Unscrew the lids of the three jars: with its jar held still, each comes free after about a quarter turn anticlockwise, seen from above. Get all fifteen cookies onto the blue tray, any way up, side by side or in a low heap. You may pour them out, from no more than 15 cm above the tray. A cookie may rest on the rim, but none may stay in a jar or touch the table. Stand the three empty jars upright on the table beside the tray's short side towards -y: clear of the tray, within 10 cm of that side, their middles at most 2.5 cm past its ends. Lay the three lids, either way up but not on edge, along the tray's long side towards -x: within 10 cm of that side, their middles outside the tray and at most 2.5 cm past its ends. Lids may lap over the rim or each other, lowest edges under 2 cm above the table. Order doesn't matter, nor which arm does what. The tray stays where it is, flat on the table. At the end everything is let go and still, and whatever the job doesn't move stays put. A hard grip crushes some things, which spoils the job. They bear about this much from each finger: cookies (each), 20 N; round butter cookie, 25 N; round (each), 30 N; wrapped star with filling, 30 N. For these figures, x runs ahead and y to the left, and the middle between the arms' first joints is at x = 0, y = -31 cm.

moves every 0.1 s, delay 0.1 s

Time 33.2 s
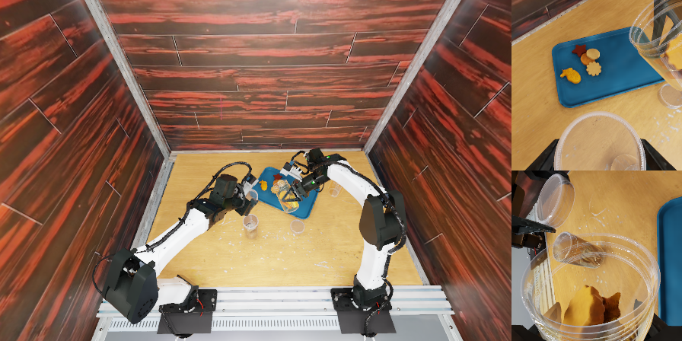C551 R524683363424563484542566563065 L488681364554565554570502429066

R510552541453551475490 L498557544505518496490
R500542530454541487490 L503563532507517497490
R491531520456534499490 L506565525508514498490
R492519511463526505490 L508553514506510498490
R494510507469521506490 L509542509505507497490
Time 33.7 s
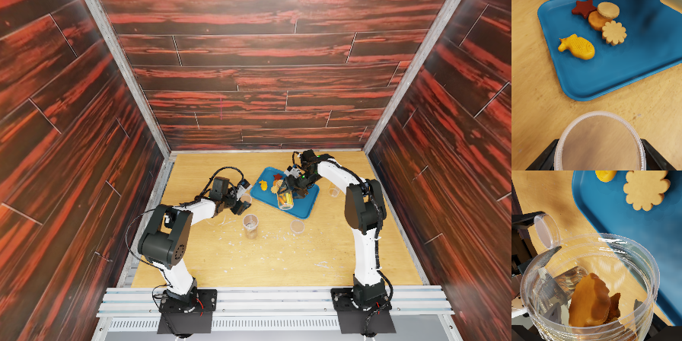C551 R524698373428567483568573499065 L483710375557568545562500422066

R497503508476515505490 L508525505504505496490
R498500508481512504490 L507517502502504496490
R499500506484509503490 L507508500501503496490
R500501502483508502490 L505509496498502498490
R501501502483508502490 L504507494496502499516
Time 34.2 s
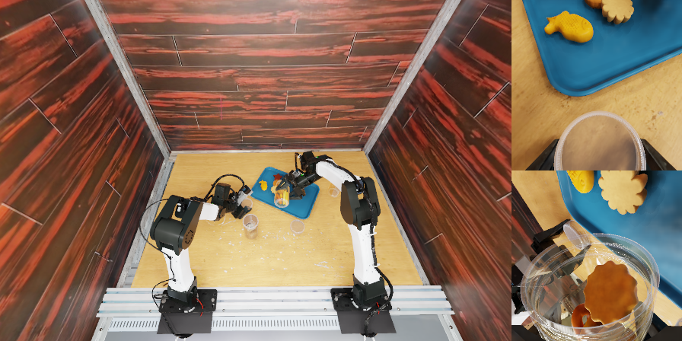C551 R522699377421558481561573469065 L484719377560566546560502420066

R502501502482508502490 L503503493495502499516
R502500501482508502490 L504503494495502499515
R502498502481508502490 L504502495496502499500
R502497501481508502490 L503497491494502499500
R502496501480508502490 L502493487491503500500
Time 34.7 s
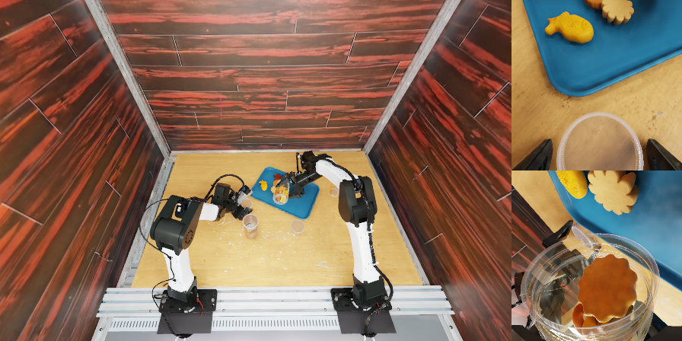C551 R522698379417552479554568452065 L484719377560566546560502420081

R503495501479508501490 L500479482489505500500
R503494501479508501490 L498465481489506500500
R503493501479508501490 L493448477489510498500
R503493500478509501490 L489440472489514496500
R503493501476509500490 L487434456492521495500
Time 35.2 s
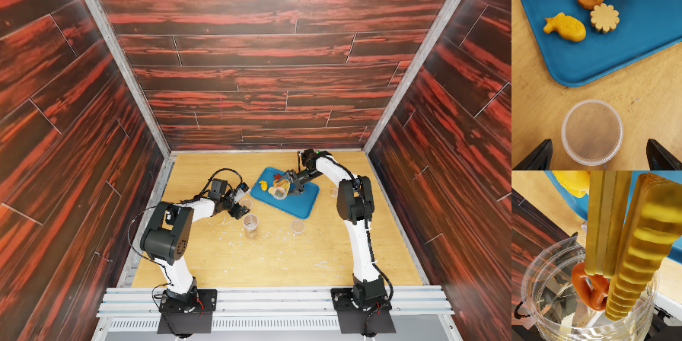C551 R522694381413545478547559434065 L481709372559571538557496418081

R504493501475509500490 L489431441495527495500
R504492501473509500490 L498437423498535495509
R505492499471510499490 L507442414501540495509
R505491499470510499490 L515461421502537494506
R506490500469510498490 L519475433501530493500
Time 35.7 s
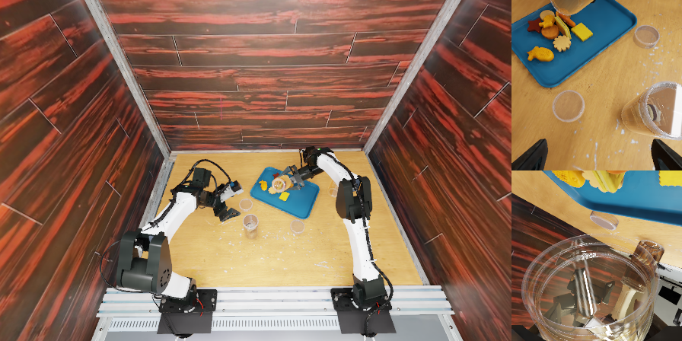C551 R522689383410537478538542417065 L475685354568570521529499404090

R506493501476508498490 L519491458499519493500
R506497501481506498490 L518503475497511494500
R505502498486504498490 L514505486496505495500
R504505497490503498490 L511500492497503495500
R504507497492502498490 L510495495498503495500
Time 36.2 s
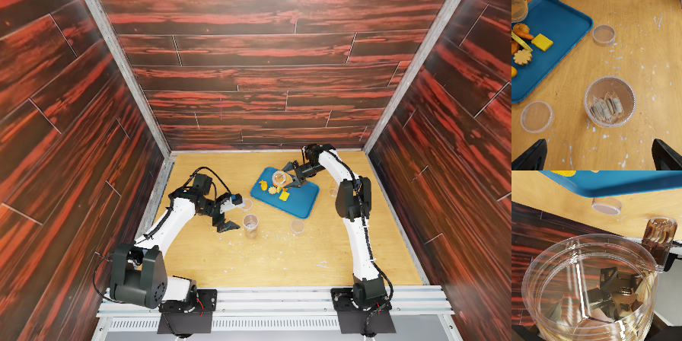C551 R522684385408533479530525408065 L478685343572569509512501401091

R504508497494501498490 L509494495498502495500
R504505497496500498490 L509494495497502495500
R504505497496500499490 L509494494497502495500
R503505498497500499490 L508494495497502496500
R502505499 L505496496498501497500
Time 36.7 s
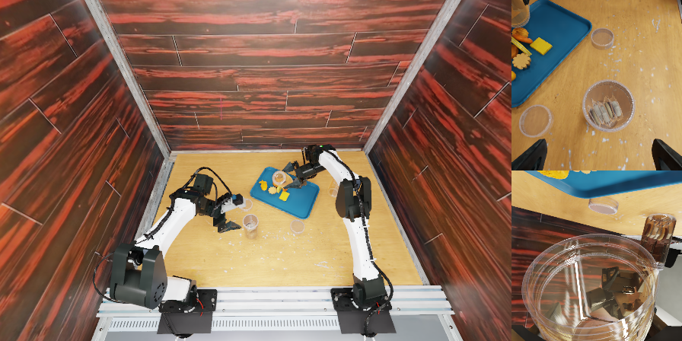C551 R523684384408533478530521407065 L480684342573568508511500401091

R501505499 L503497498
R500504499 L501498499
R500502499
hold
hold
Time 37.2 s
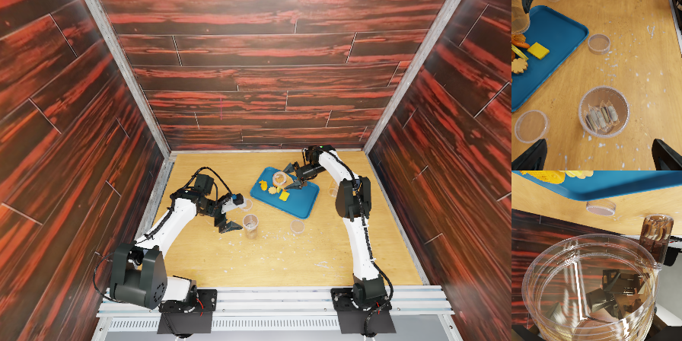C551 R523686384408533478530520407065 L481683341575566507510499401091

hold
hold
hold
hold
R501494501503499500490 L504501504
R502487501507499500490 L508503507502498500500
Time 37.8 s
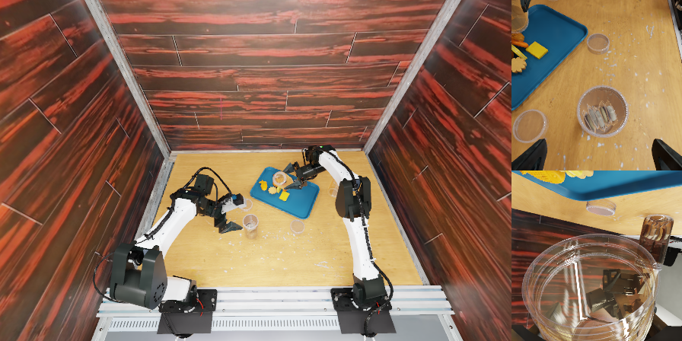C551 R523686384408533478530520407065 L481683341575566506510498401091

R509486507530495501490 L517509508503498500500
R517487512552493502490 L523516509503497500500
R526487512572490502490 L521524505502497501500
R532482512586489502490 L517527504500497501500
R536479514595488501490 L510524506501497502500
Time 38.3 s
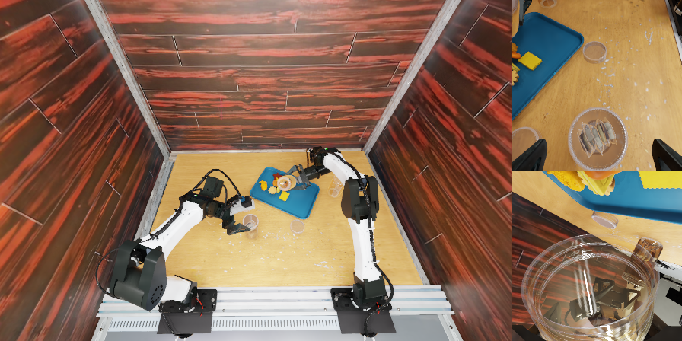C551 R529687383409538485535552422065 L489686340576565505508499400091

R538483515599487500490 L507521507502497502500
R540486513598488497490 L504518506502498502500
R542487509596490495490 L502517504
R542485504595492491490 L500515503
R543482502595494488490 L498513502500498502500
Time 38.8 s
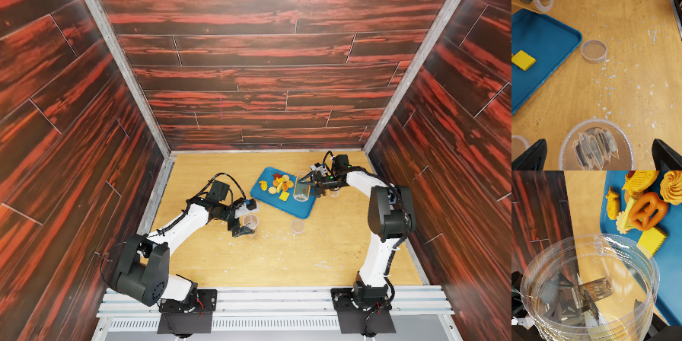C551 R546689379409540514540592501065 L492691340576565506509498400091

R546479504593498481490 L497511502
R550478507591502477490 L497510503
R553478507586507472490 L497510503
R556478507582511468490 L497510503
R547486505568512471490 L497509503
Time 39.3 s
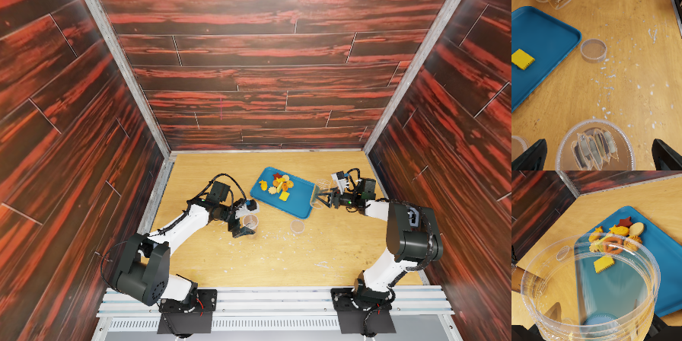C551 R565694373418530549557548567065 L492691340576565505509498400091

R538491504555511475490 L497508502
R522502504537507483490 L498505502501499502460
R512514504521505490490 L499503501501500501460
R506513504512503495490 L500501501500500501476
R504508504508503497490 L499501501500500500484
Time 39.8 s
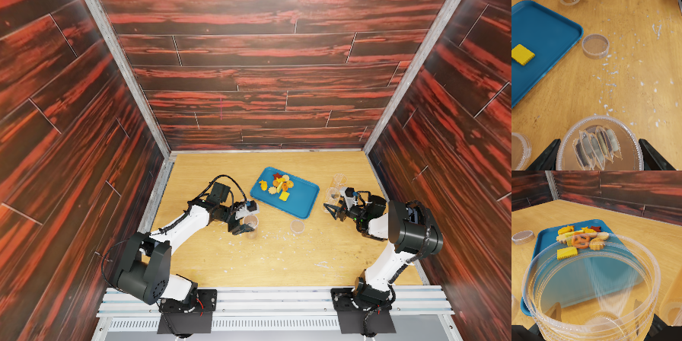C551 R576703370428522566569508572065 L492693340575566506510498401066

R504499504507502497490 L498496497498500501460
R504494504506502497490 L497491494496501502460
R503492503505502498519 L500474488497507503460
R503491503505502498519 L503457484497512503490
R503491503505502498516 L517440482505528500490
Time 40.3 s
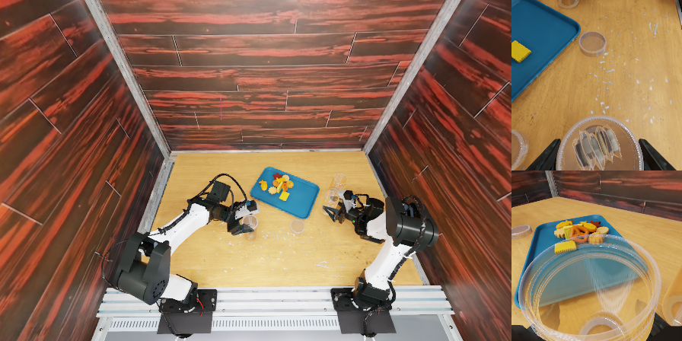C551 R576706370428522566569507572082 L491689340573568503507497400066

R503490503505502498500 L529435476510543497490
R506491496503501498500 L537437473510548496490
R509491489502499498500 L538438470509548495490
R515488479501498499500 L532443473509540493490
R517484472500496499500 L528447476508534491490
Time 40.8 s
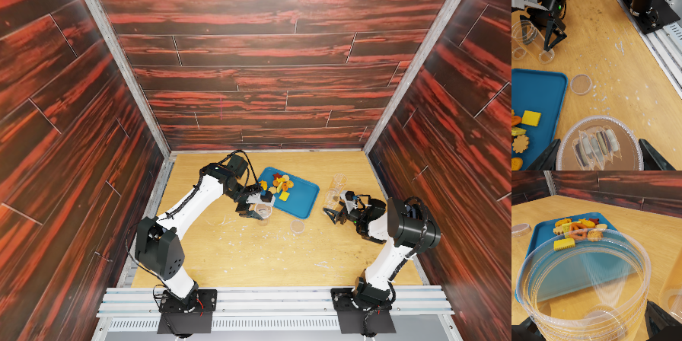C551 R578706369429523567570508571083 L506667340570569482463515408066

R516479467501494500500 L518461480505523492490
R512476465500492501500 L513471485502515494490
R496463473503487499500 L506482487499508496490
R481452480505482497500 L504486490498505496490
R457447487506475494500 L502489490497503496490
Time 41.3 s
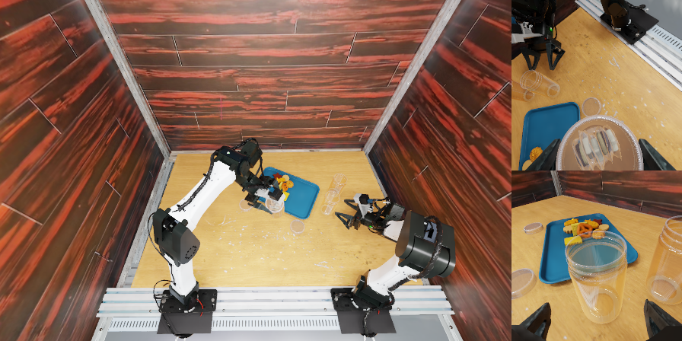C551 R585695360426524562565504576083 L513657338569568474444527422066

R439448490506469493500 L502489491497503496490
R424456483503465493505 L502489491497502496490
R422461475500465494505 L502489491497502496490
R424466465498465493505 L502489491496502496490
R427469460497465491500 L502490492497502497490
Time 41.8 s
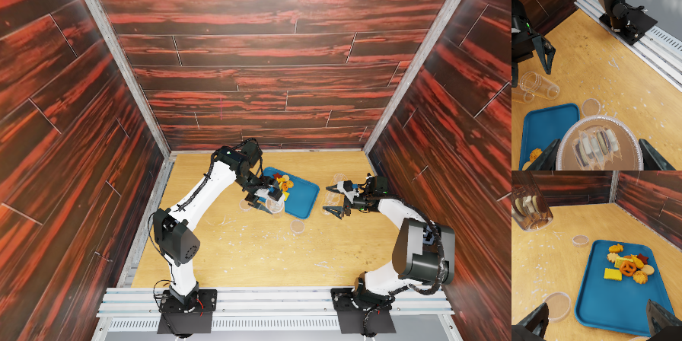C551 R561677358409528530529493595088 L513656338569567473443527422066

R431472459499464490500 L501491494498502498490
R435474458500463489500 L501495496
R445477463502466490500
R455479467503469492500 L500502500
R469486478503479494500 L500503501
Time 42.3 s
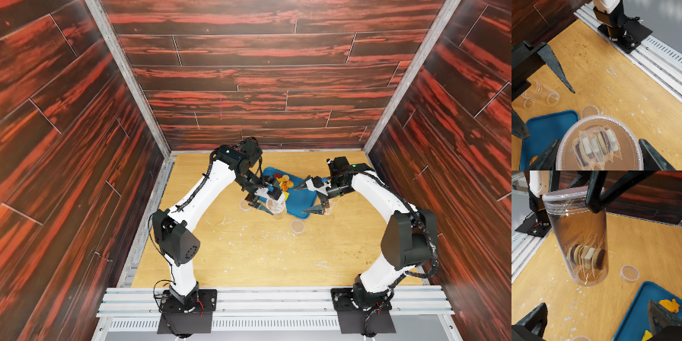C551 R530663346409538482475487596089 L514653336570565470442526423066

R478490487502486496500 L500502501
R490495492501493497500
R495497495501497498500
R499499495
R499499495
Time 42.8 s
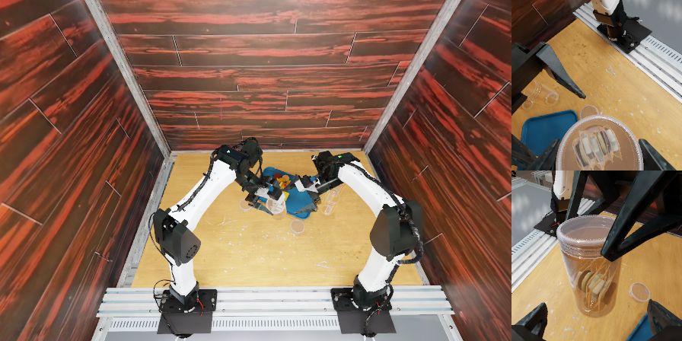C551 R524661345413540473464485592089 L514654336570565470442526422066

R499499496
R499499496
R499499496
R499498496
R500498497
R500497498
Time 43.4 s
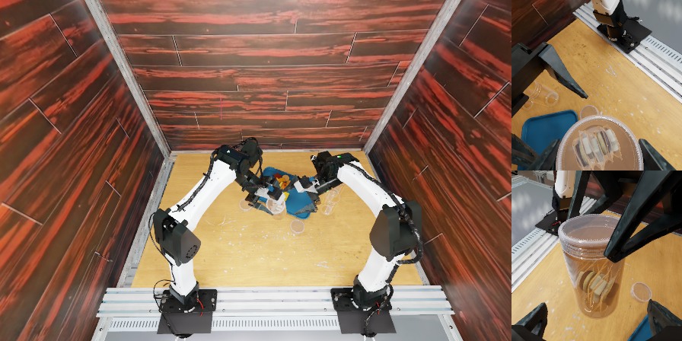C551 R524662344413541472463485592089 L514654336570565470442526422066

R500497498
R500497498
R500497499
hold
hold
hold
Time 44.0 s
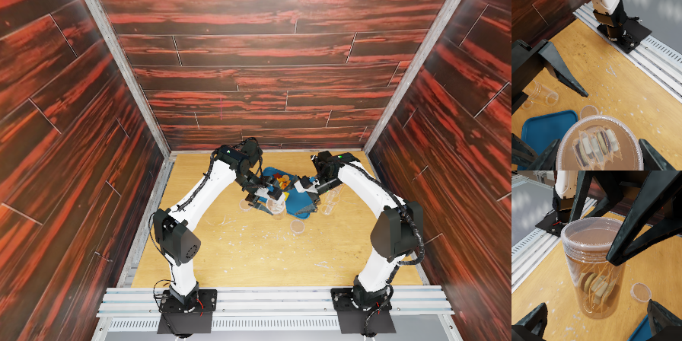C551 R524661343413541472463485592089 L514654336570565470442526422066

hold
R496502502
R491504503500501501500
R482508500
R475510498
R474508497
R477505498503501502500
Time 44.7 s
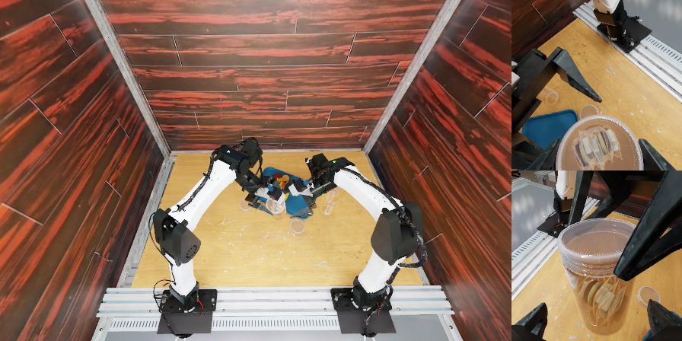C551 R519664341414541470463489592089 L514654336570565470442526423066

R482503502504501502500
R484502505504502501500
R487502506504502501500
R490502505503501501500
R494500505503501501500
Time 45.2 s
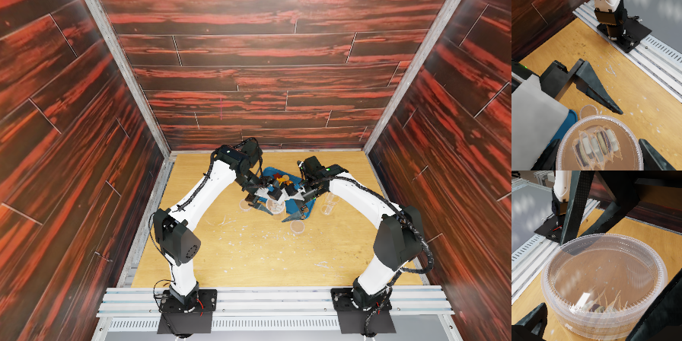C551 R512666338414541470463489592089 L514654336570565470442526422066

R497500504503500501500
R498501504503500501460
R498500504503500502460
R498500504503500502477
R498500503503500501486
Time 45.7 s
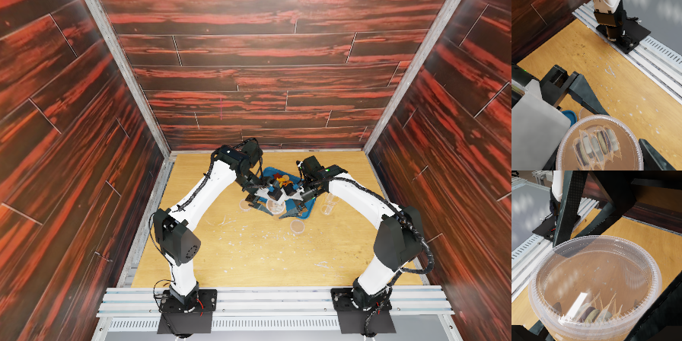C551 R512666339414541471463488592064 L514654335570565469442525422066

R499500502502500501486
R499500502502500501486
L501499503500496498490
L502498504499492497490
L502497503497483495490
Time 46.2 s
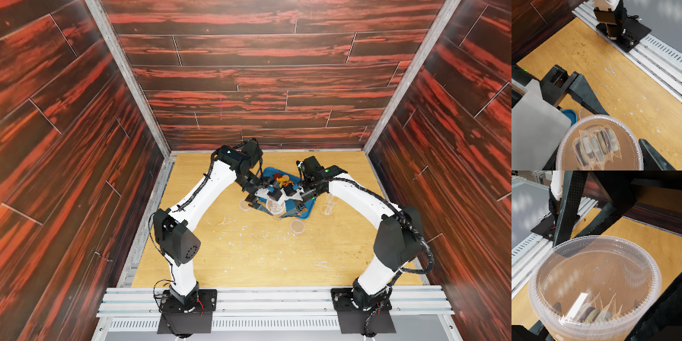C551 R512666339414542471463487592064 L514655336570565471443526422066

R499497501 L502495501496475493490
R499496501 L502494503494465491490
R500495502 L503492507492457490490
R502495504 L506489516491448487490
R503495505 L506487521489441485490
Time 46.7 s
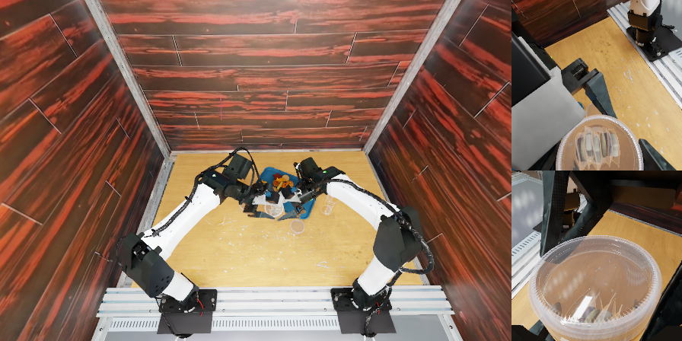C551 R511667337415543470460486591064 L513655334582557495475527407066

R503496505 L502487525488434482490
R503497505 L498487528487430480490
R502499504 L490490528487427478490
R500500502 L482493527488426478490
L478496521490429479490
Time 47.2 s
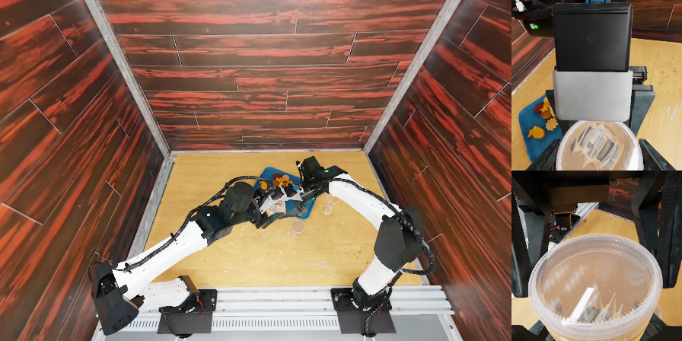C551 R512665339413541471463486592064 L514653337573546550549515414066

R498501500 L475498515491433481490
R498501499 L480500510493444485490
R498501500 L484501505493455491490
R498501500 L490499502496470495490
R498501500 L496496499497482497490
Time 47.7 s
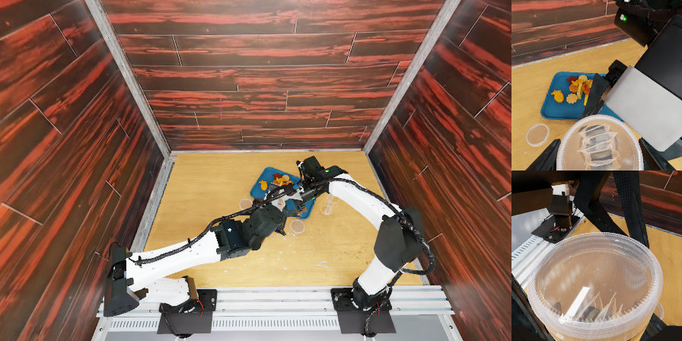C551 R512665339413541471464488592064 L512652339536543583593495463066

L500493496499496500490
R498501500 L504490494501507503490
R499502500 L507486491503518505490
R499502500 L508482489505527506490
R500503500 L505483487505531505490
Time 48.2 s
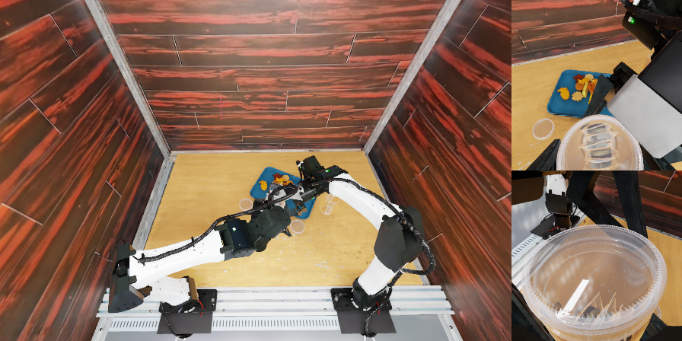C551 R511665339413541471463485592064 L512650338537544582592497460066

R500503500 L502488487505531505490
R501504498 L495492497505520503490
R501504498497500498490 L491492502504512501490
R501504498497500499490 L495492503504506499490
R501503498497500499490 L498492503503503498490
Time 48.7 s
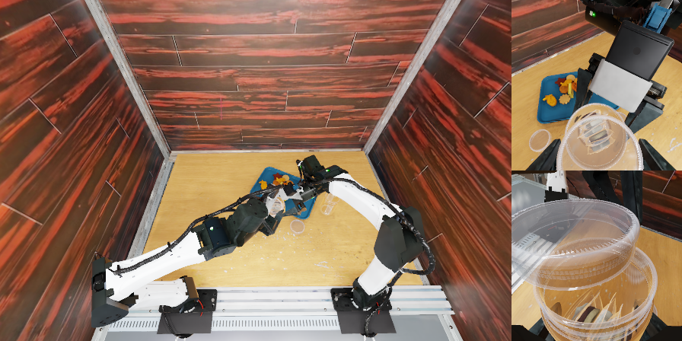C551 R511665340413541472463483591064 L510649334555546569577503436066

R501503498 L501492503503501498490
R501502498 L501492504503500498490
R501502498 L500492505503499497490
R500501498 L500491505503499497490
L500492505503498497490
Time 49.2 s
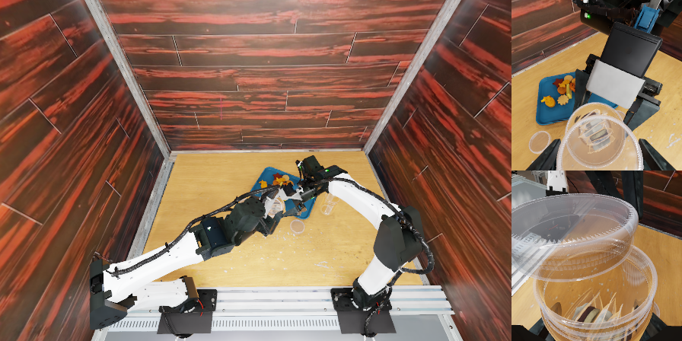C551 R511665339413541472463485592064 L510649334557546568575504434066

L500492504502499497490
L499494503
L499496502
L499498500
hold
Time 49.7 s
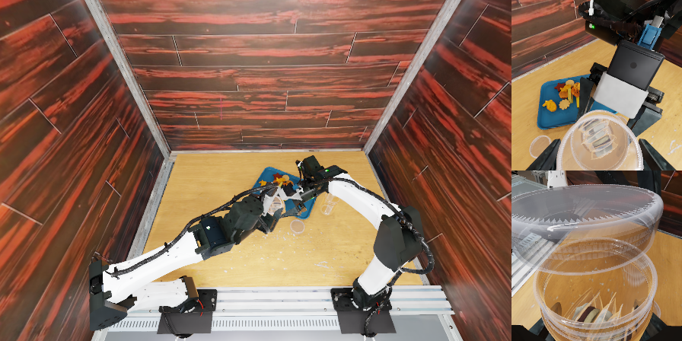C551 R511665339414541471463485592064 L510647335558543569576503435066

hold
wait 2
R508500500498500499490
R516499500496500498490
R525506512481512489490 L491501497499498501490
R532511525469524482490 L482501494499497501490
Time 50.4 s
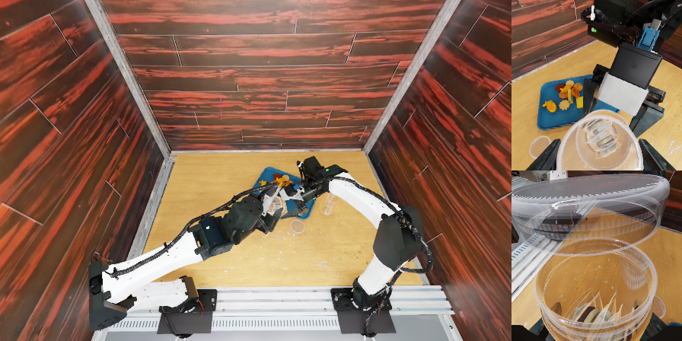C551 R514666339414542471464491593064 L510647335558543569576503435066

R532521535458536475490 L478519507495486501490
R530530540451544471490 L478538522491475500490
R530537541449547469490 L490564537487469501490
R532541543449549469490 L499579546486468502490
R532542545451551472490 L504582548487470500490
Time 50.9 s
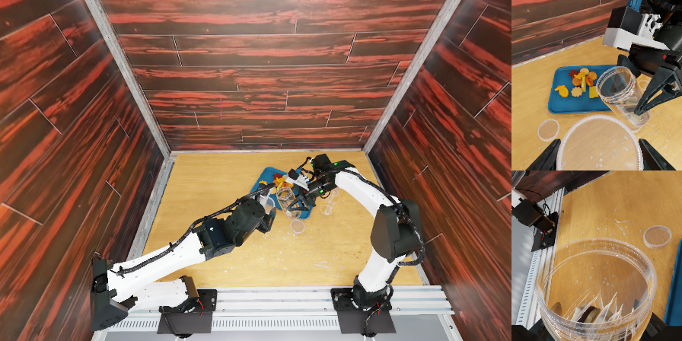C551 R527677352419556483519552584064 L505662342539552576589500454066

R531541544452552474490 L504578548490471498490
R525542542455552475490 L503575547493471496490
R521544541457551476490 L502576547495470495490
R506535533458542489490 L502576542497473495490
R494525525459535502490 L503571539498475494490
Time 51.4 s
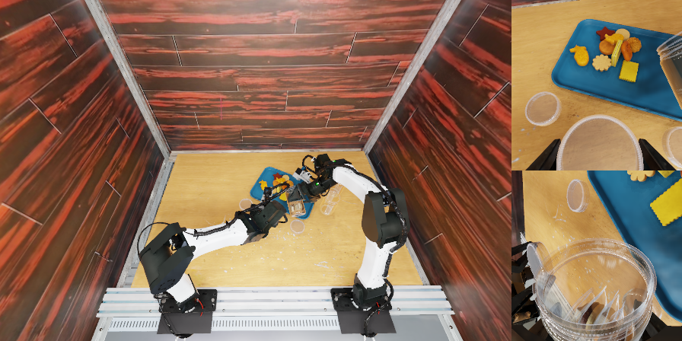C551 R535695365430570488569571514064 L505699358509565575599501486066

R492514518467528508490 L505554529501483494490
R492505515473522509490 L506541521503490495490
R494497514481516508490 L502528512503495498490
R496495514485512507490 L499522507502497500490
R497495512488510506490 L494517503500497502490
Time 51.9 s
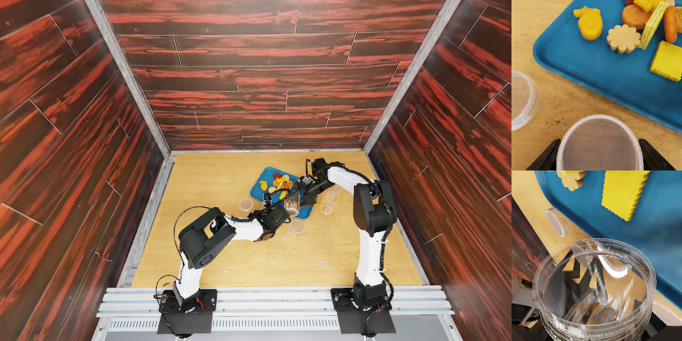C551 R533701368422560484562572468064 L508717365504566575600497498066

R498495511489508505490 L491515500499497504490
R498494509488508504490 L490509499498497505516
R499494510487508504490 L489506499498497505516
R500493508486508504490 L490505499498497505515
R500492507485508504490 L491505499498497504500
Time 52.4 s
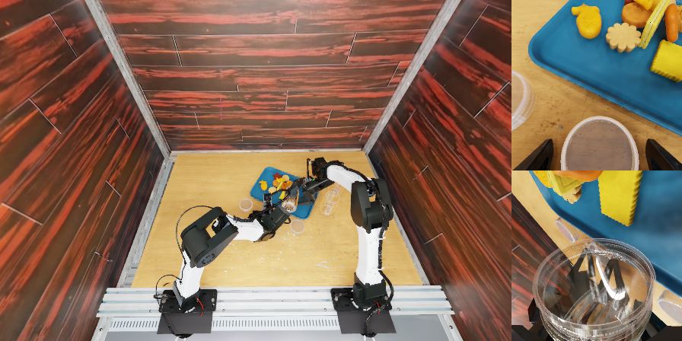C551 R532700371418555484555569453064 L507717365504565575600497498080

R501491506485508504490 L489499498498497505500
R500490506484508504490 L488493497497497507500
R501489506484508504490 L480475494496498507500
R501489507483508504490 L474456492496499507500
R501488506482509504490 L460442489498499504500
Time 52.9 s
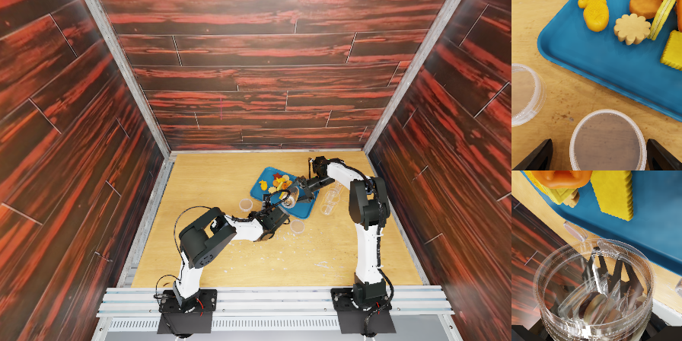C551 R532698373414548482547561436064 L504715363500568573600501498081

R501487506482509504490 L447442484498500504500
R502485505481509504490 L443457480497500505500
R502484506480509503490 L447472479495501506500
R503483506478509503490 L464486483495501505500
R503483505476510502490 L475495487495501505500
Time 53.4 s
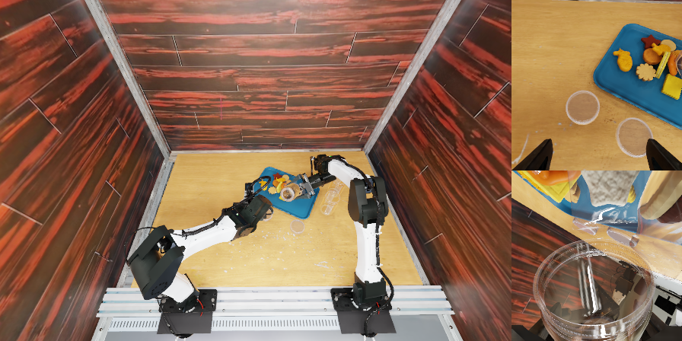C551 R532692376410540482536545419064 L487689360501564577600497501081

R503483504474510502490 L486503491496501504500
R504482504473511502490 L491507494496500504500
R504486504479509501490 L493508495496500504500
R505489504485507501490 L494506496496500503500
R504494503491504500490 L495506496497500503500
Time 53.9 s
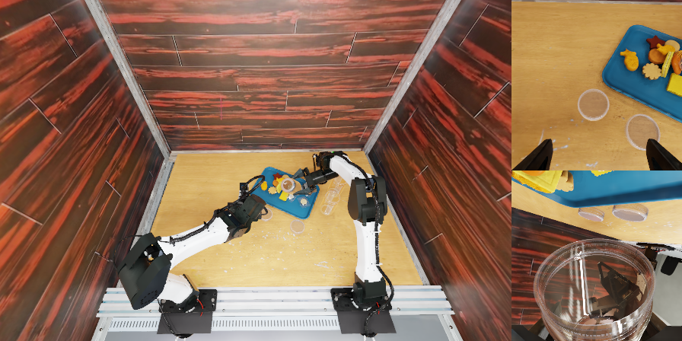C551 R533687378408534483527525407064 L484688359501564577600498500081

R503496502495502500490 L495506497497500503500
R502498502497501500490 L496505497497500503500
R502500501 L496504498498500502500
R502500501 L498502499
R502500501
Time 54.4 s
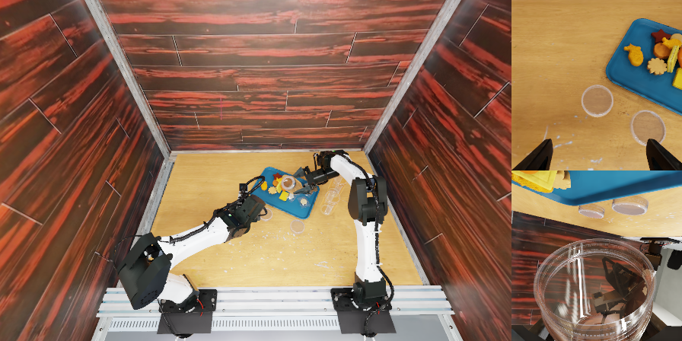C551 R533686378407534483524521405064 L483689358500566575600500500081

R502500501
hold
hold
hold
hold
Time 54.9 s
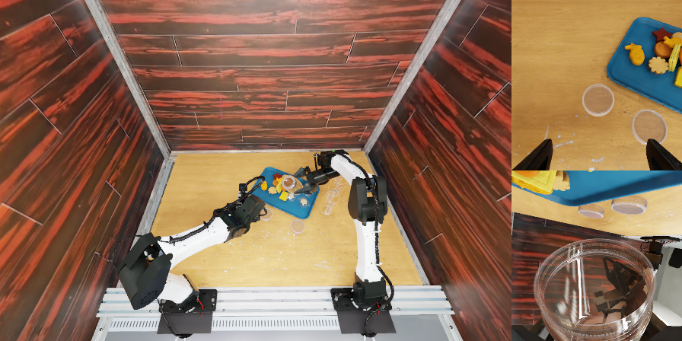C551 R534686378407533483524519405064 L483690358499566575600501500081

hold
R500496499503499498490
R501491498505498495490
R503497498519494485490
R504503497532490475490
R506504497542488469490
R506501498547488467490
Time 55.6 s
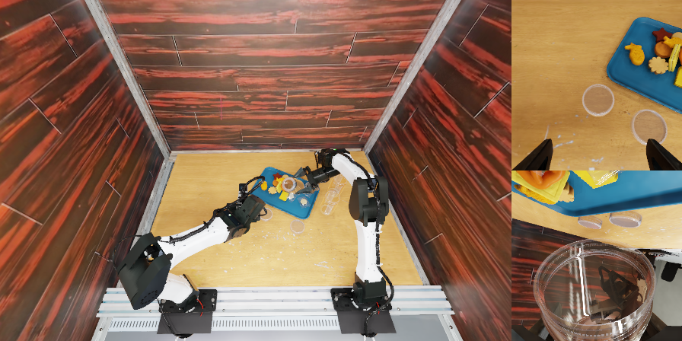C551 R535687378413546484531527409064 L483690358499566575600501500081

R507500503548490467490
R510503510547492466490
R514504515546495466490
R516501518545498465490
R518497516545500465490
